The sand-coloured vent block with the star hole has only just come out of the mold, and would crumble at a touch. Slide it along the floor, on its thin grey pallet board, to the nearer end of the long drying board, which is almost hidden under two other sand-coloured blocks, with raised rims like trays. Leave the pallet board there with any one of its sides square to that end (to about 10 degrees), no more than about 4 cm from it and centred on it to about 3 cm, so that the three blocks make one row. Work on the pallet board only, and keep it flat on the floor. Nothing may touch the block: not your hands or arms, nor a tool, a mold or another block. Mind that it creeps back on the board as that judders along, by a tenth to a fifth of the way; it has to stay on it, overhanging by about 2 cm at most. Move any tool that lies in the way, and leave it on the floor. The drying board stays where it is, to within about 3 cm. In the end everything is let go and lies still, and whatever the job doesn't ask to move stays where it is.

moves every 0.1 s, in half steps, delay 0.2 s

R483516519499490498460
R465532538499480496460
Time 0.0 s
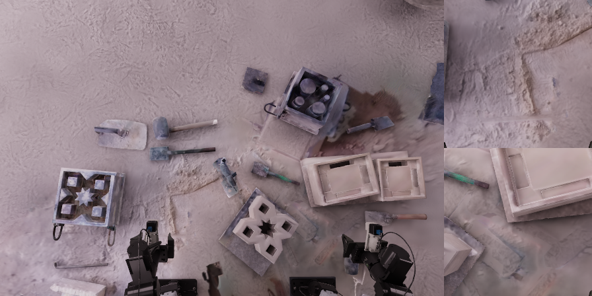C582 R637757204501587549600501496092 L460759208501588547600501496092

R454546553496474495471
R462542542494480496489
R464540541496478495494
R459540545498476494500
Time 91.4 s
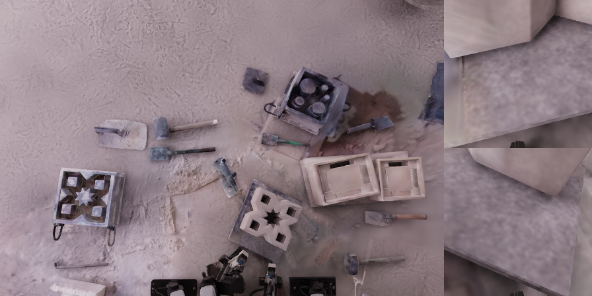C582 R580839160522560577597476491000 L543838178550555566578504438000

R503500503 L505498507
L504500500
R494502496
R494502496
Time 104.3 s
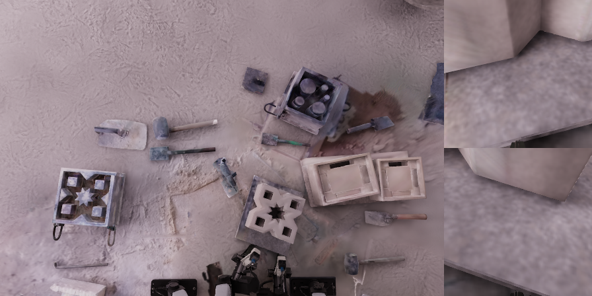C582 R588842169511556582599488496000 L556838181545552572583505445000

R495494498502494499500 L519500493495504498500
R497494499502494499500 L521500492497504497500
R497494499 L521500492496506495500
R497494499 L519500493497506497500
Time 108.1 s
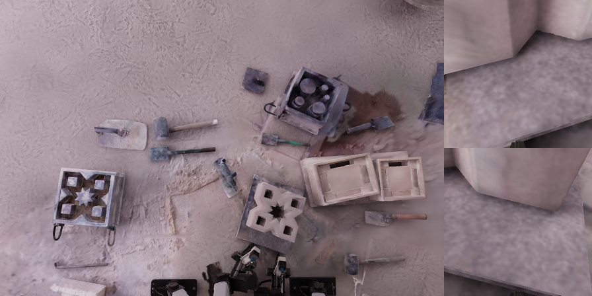C582 R588840171517551584599488488000 L556838182549552570581503441000

R566488540516514479500 L483512517498498507500
R575470553531512474500 L483500528501492504500
R589450568545510466500 L482490539507486502500
R605438577553508459500 L482492537507488502500
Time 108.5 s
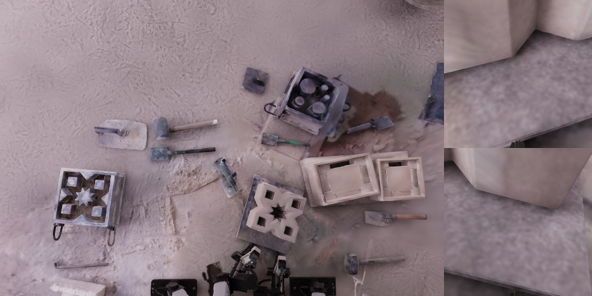C582 R588840171518552583598488487000 L556838182550552569580503440000

R500500500500500500500 L500500500500500500500
R500500500500500500500 L500500500
R504506518505508502500
R509504518506506500500
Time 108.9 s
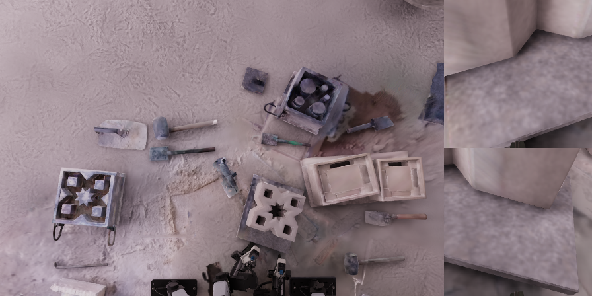C582 R588838169519549585598483489000 L556838182550552569580503440000

R499504503
R496504501
R497504503
R498518501497502503500 L506496487
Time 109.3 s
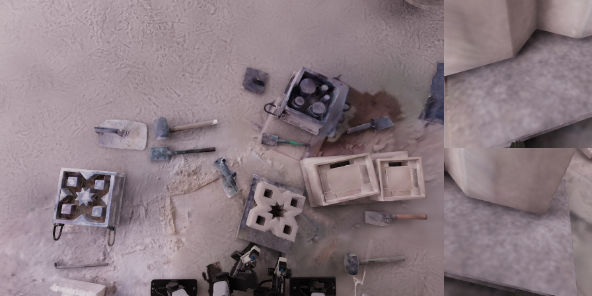C582 R589838171521547586598483486000 L556838182550552569580503440000

R500530500493504505500 L514494474500504500500
R503534501491504505500 L528496473500504500500
R503536501486508507500 L545500471497506499500
R503530503485508506500 L542502482495508498500
R503524503484510504500 L531506493494510496500
R505522507487510505500 L518504498494510496500
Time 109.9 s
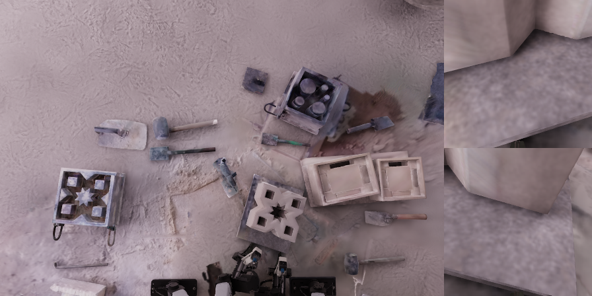C582 R590840171518549586598485488000 L558838181547552571581506442000

R506522511488512507500 L516502496495510498500
R525508527501514497500 L498500524500496500500
R543494542514514491500 L482496549504484500500
R544492544518514491500 L481496552507482502500
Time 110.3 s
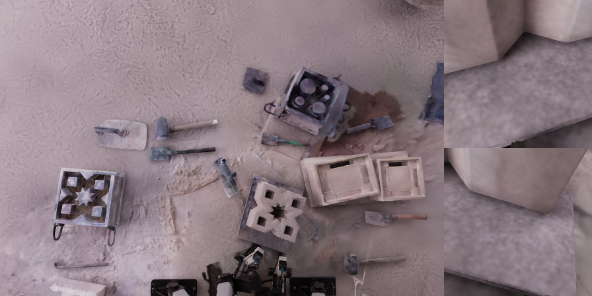C582 R590840171517550585598484489000 L559838181548552570580505441000

R547472557531512486500 L475474577513470495500
R552452572546508481500 L470452605522458490500
R569434583557506475500 L468458603521458492500
R585428592564506470500 L464466600519460495500
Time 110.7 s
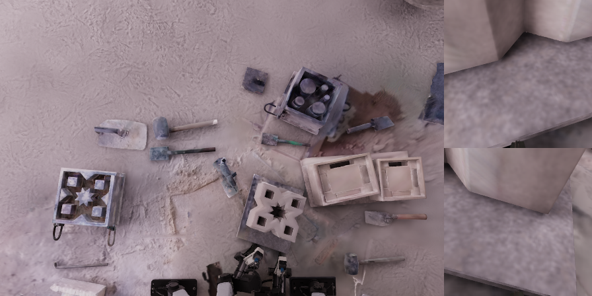C582 R590839171519548585598482488000 L559838181548552570580506441000

R500500500500500500500 L500500500500500500500
R500500500500500500500 L500500500
R512502527510510503500 L504488505
R514496527511506496500 L504488505
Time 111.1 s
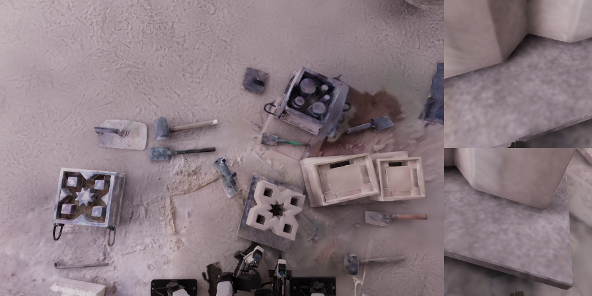C582 R589838169518546587598482490000 L559838183548552571581505442000

R498500507 L506488504
R497502503 L506486504
R497502503 L506486504
R491518505490504508500 L513488501497506497500
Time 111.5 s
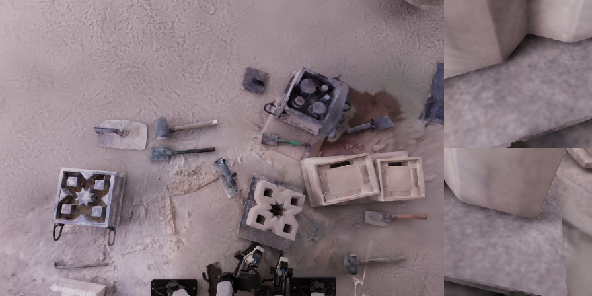C582 R591838172521543588597482485000 L559838183547552571581505442000

R485536506478508516500 L519488499494512496500
R489534510478508515500 L519488499494512496500
R491526516483508511500 L517490500496510495500
R506502528501508502500 L504482528502496493500
R522488541514512497500 L493474556505484492500
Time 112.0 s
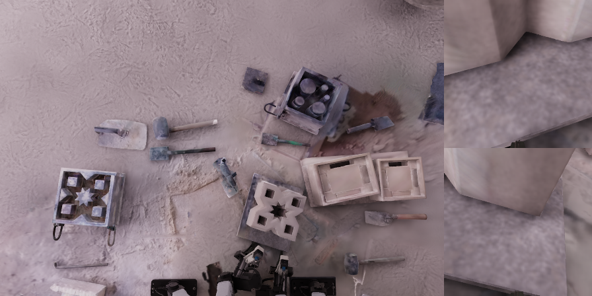C582 R591839172520549585598483487000 L559838183548553570580506440000

R526482548522512496500 L487470569510478492500
R530460559536510493500 L482448596516466486500
R536438574551508488500 L477426623525452480500
R535440572551506488500 L477426623525454480500
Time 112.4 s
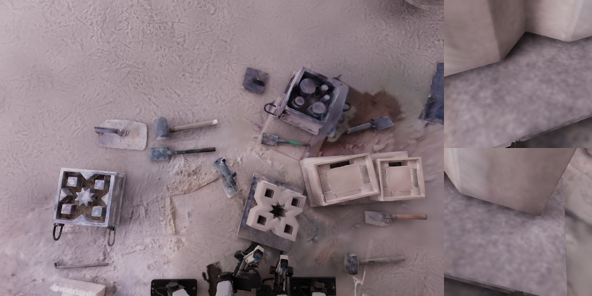C582 R591839172520550584598483488000 L559838183548553570580506440000

R500500500500500500500 L500500500500500500500
R500500500500500500500
R493504498 L507492495
R495504498 L507492495
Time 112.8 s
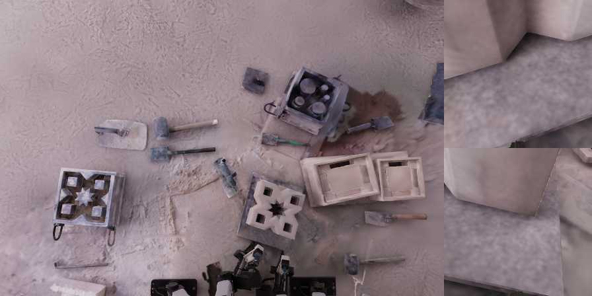C582 R592838173521547586598483486000 L559838184548553570580506441000

R494506496 L508490497
R492504496 L508490499
R492504496 L508490499
R487524499489506510500 L514490497500504494500
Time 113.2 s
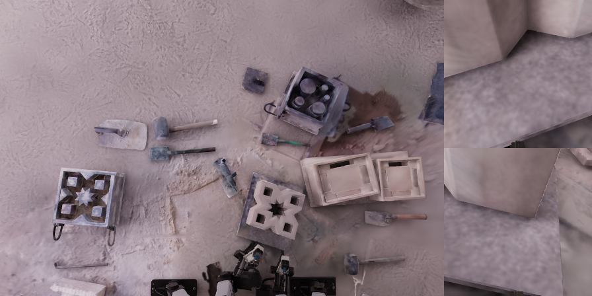C582 R592838173521546587597483486000 L559838184547554570580507441000

R480542499479512518500 L521492494497510491500
R484540502480510516500 L521492494497510491500
R485534506481510513500 L516492498499508492500
R505508519498510505500 L496486529507492495500
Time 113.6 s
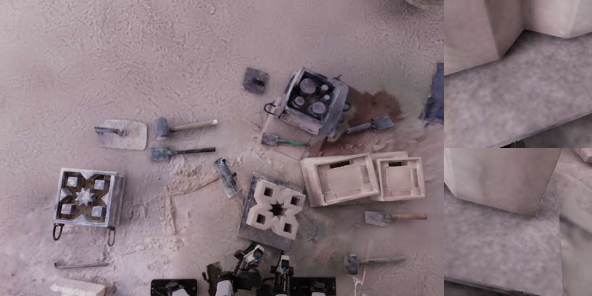C582 R592839173521548586598484486000 L560838183549554568579505439000

R523494532508512499500 L476480558512478498500
R530488536514512497500 L473478565514474497500
R537468548529510492500 L467454591523462492500
R544446563544508486500 L463432618529450487500
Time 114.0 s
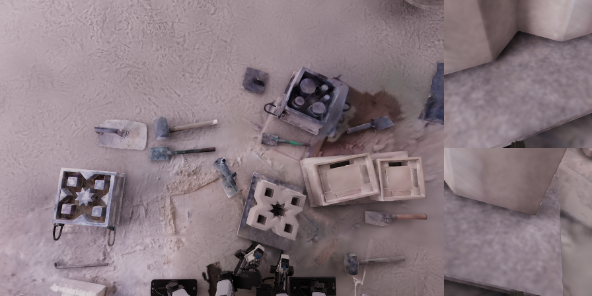C582 R592839173521549585598483486000 L560838183550554567579503438000

R556430571556508479500 L458438618528450490500
R500500500500500500500 L500500500500500500500
R500500500500500500500 L500500500500500500500
R499506522507506508500 L503498497
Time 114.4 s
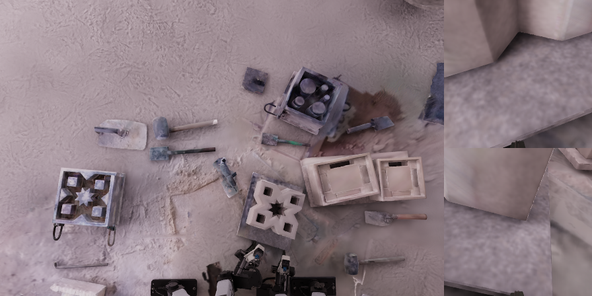C582 R594837172523545586596477486000 L560838183550554568579504439000

R502502518509504501500 L503498497
R502502506 L503498497
L503498497
hold
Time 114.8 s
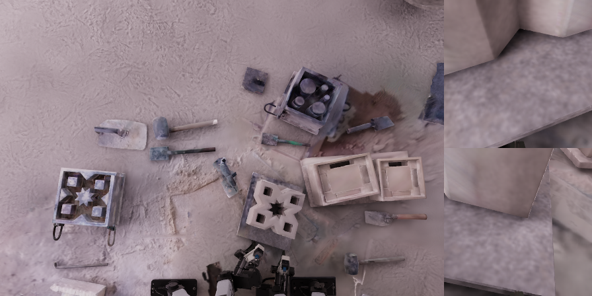C582 R594838173523544587597479484000 L560838183550555567579504439000

hold
R492520503491504512500 L508498499501502497500
R486538503480506522500 L514498497500506496500
R490536508482506520500 L515498499
R492524514485508512500 L512498498
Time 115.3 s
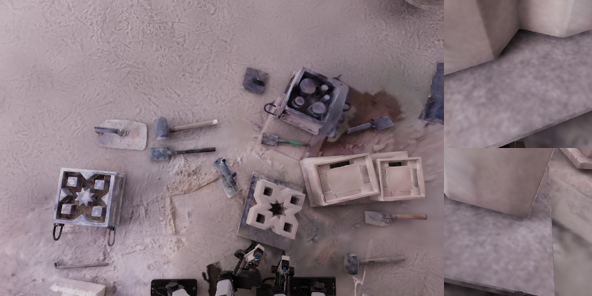C582 R594838173522545586597481485000 L560838183550554567579504439000

R500500500500500500500 L500500500500500500500
R500500500
R494504500
R496504500
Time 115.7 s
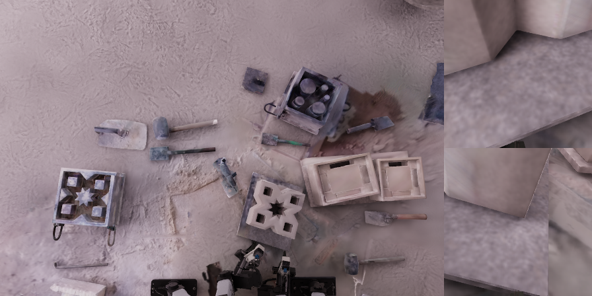C582 R595837173521543588597477488000 L560838183551554567579503438000

R496504500
R491504499491504512500
R488504496484508521500
R488502496475512526500
R491502493472514527500
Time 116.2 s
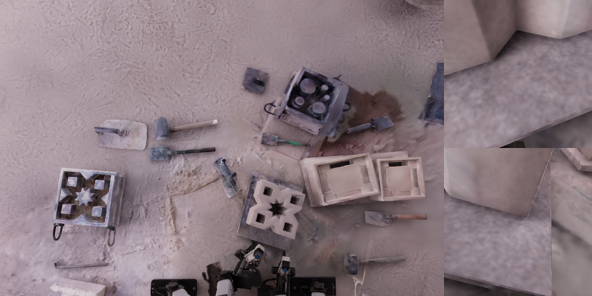C582 R594837173521545587597480487000 L560838183551554567579503438000

R492506490468514524500
R491508488468514524500
R488518490476510517500
R482526492483504511500
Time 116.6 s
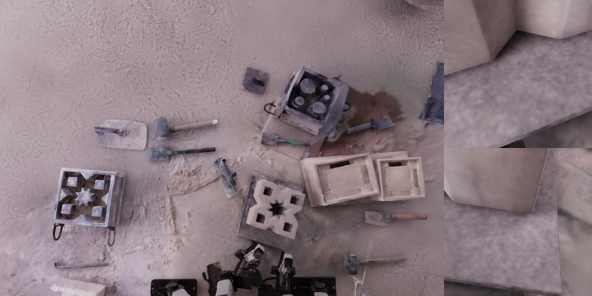C582 R592836173519556580598493482000 L560838183551554567579503438000

R485530495489502504500
R490530497491502499500
R493522498494502500500
R494518500494502502500
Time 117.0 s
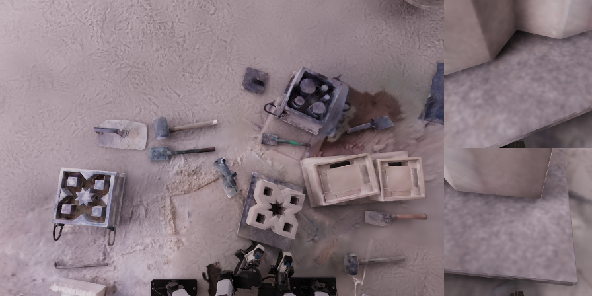C582 R590839172518562576598497480000 L560838183551554567579503438000

R494518502495502504500
R500516504494502502500
R507514508494500500500
R510512509495500498500
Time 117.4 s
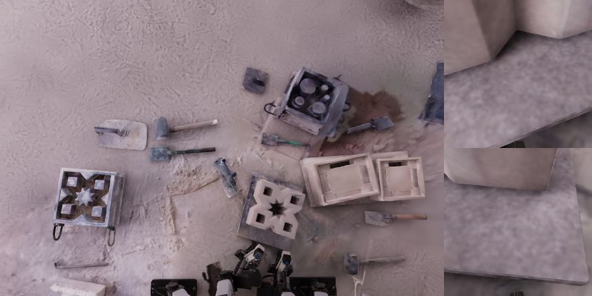C582 R589841173518563576598498479000 L560838183551554567579503438000

R510508511494500496500
R505506507
R504504505
R505502502
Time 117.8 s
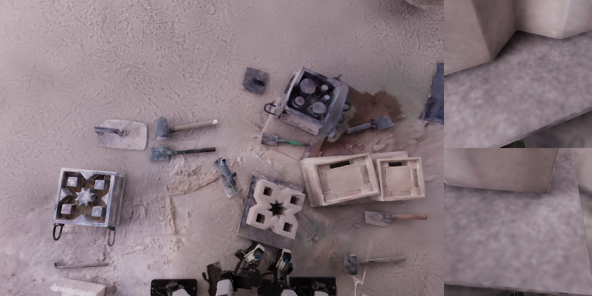C582 R590842174518564575598497479000 L560838183551554567579503438000

R503502503
R503502503
R503502503
R503500503
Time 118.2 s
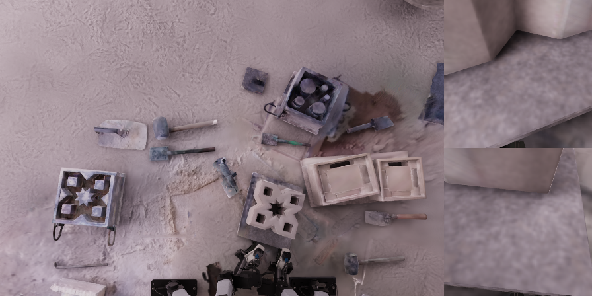C582 R590843174518564574598496479000 L560838183551554567579503438000

R505500502
R503500503
R503500503
R503500503
R503500503
R503500501
R499496503507490502500 L499500503499492503500
R496492501516480503500 L498500505497484503500
R520478518527486492500 L502488529501476497500
R540464534536500482500 L506476551504474488500
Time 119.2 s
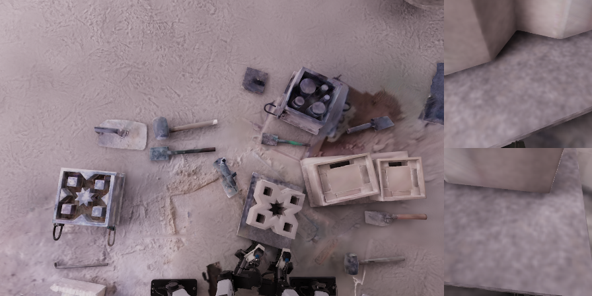C582 R590843174515563576598498482000 L561839183549555568579504439000

R546448543543506478500 L512456566508472480500
R549432552553508476500 L518434583514468474500
R552422560561508475500 L521418597517464470500
R570404568573510467500 L519430591516466473500
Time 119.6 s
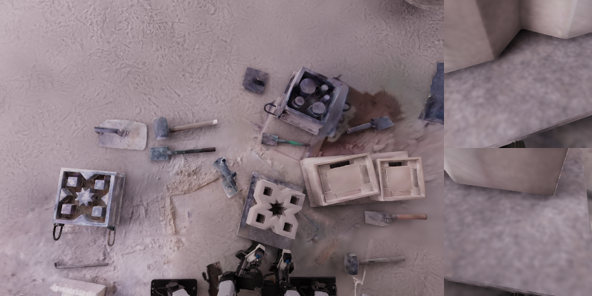C582 R590843174512561578599499486000 L561839183546555569582504442000

R590388576585514458500 L515440588513468478500
R579388569581510460500 L507444583514468480500
R549404552567502469500 L492458560515474488500
R525416540556496477500 L482474539513478495500
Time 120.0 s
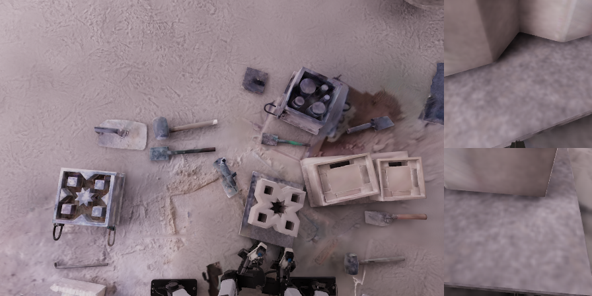C582 R594843177518558579598497481000 L564838185548555568582500443000

R500500500500500500500 L500500500500500500500
R500500500500500500500 L500500500
R503496503
R503496501
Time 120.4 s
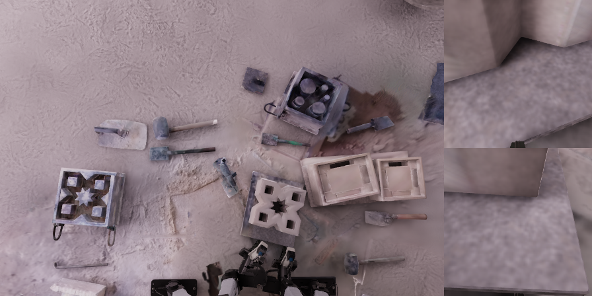C582 R596843177520557579598495479000 L565837186548554568582499443000

R500492504505500509500 L491504499504498505500
R496488506508500516500 L486510497507498512500
R498488507507500514500 L487510500507498512500
R499488509505500507500 L488508509506496511500
R505470524520506501500 L472510527509488514500
R512452538533510498500 L453516545513478517500
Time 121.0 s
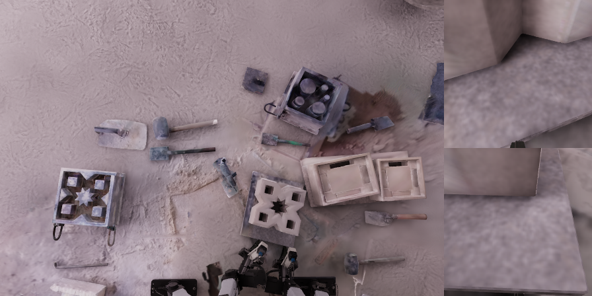C582 R596843177516558580598501479000 L564838185548555568582500443000

R514428550550514497500 L446498562518468515500
R518406561564518495500 L437480585526456512500
R524384572578522493500 L438484580526458512500
R532364582592526490500 L437488578524458513500
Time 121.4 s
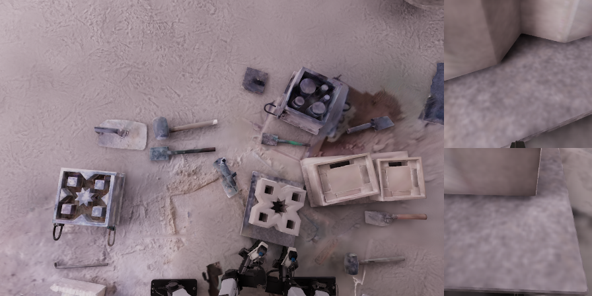C582 R596843177516559579598501479000 L564838185548555568582501442000

R530366581591524488500 L437488578524458513500
R532366580590522484500 L437488578524458513500
R532366580590522484500 L437488578524460513500
R532366580589522482500 L437488578524460513500
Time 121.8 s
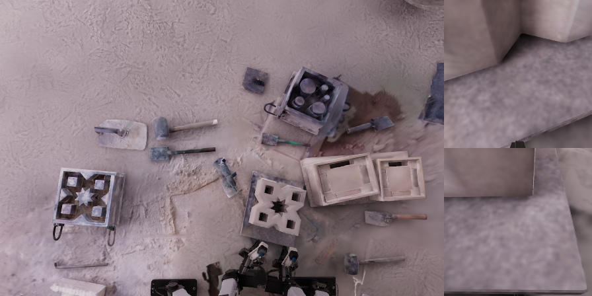C582 R596843177517559579597504477000 L564838186547555569582502443000

R532366580589522482500 L437488578524460513500
R532366580589522482500 L435490579524460513500
R532366580589522482500 L437488578524460513500
R532366580589522482500 L435488579524460513500
R532366580589522482500 L437488578524460513500
R532366580589522482500 L437488578524460513500
R532366580589522482500 L437488578524460513500
R532366580589522482500 L437488577524460513500
R532366580589522482500 L437488578524460513500
R500500500500500500500 L500500500500500500500
hold
R505486509 L497500503
R505486509 L498500505
R503486509 L496500506
R503486509508502499500 L498500505
R503486509508502499500 L498500505
